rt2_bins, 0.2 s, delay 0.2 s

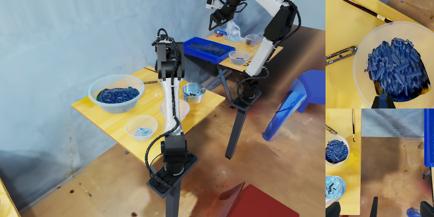R 274 -350 328, 50 1 -87, 2 -100 0, 94. L 399 -96 99, 31 -39 -87, -83 -55 -5, 8. Camera -280 681 676, 52 -58 -62, -74 -67 0

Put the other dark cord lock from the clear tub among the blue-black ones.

0 128 128 128 128 128 128 0 129 127 119 128 129 129 255
